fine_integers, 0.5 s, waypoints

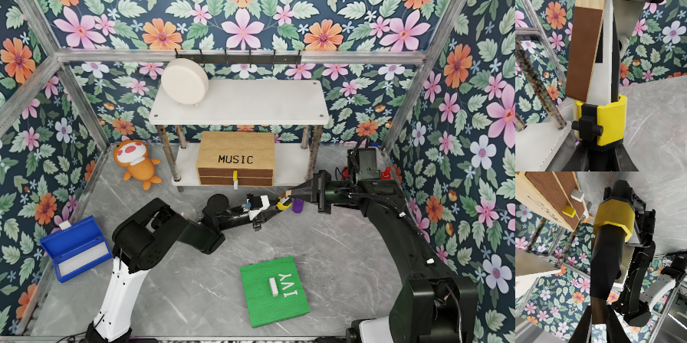R 321 -144 263, 27 88 -40, -89 6 -46, 14. L 356 -116 148, 22 -97 8, -92 -24 -31, 21. Camera -130 -44 883, 64 -1 -76, 0 -100 1
32077,-14352,26332,-15765,12531,4817,1401,35589,-11557,14827,11793,-12959,16501,2109

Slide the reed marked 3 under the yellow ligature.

31389,-14090,26301,-15757,12462,5134,966,35544,-11556,14960,11717,-12960,16546,1008
